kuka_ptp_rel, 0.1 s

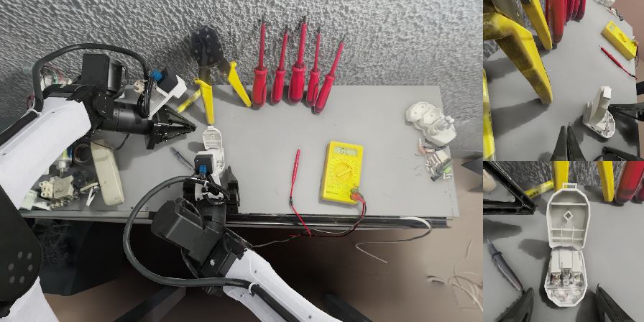R joints 61 139 92 -3 44 36, 374 124 14, 83 8 -55, 11 -99 3, 61. L joints 2 134 96 -43 57 48, 463 182 44, 11 -83 -54, -81 -39 44, 0. Camera 259 38 622, 23 5 -97, 7 -100 -3

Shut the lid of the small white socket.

R: PTP_REL {A1 0.09, A2 0.07, A3 0.05, A4 0.03, A5 0.16, A6 0.05}
R: GRIP(61.7)
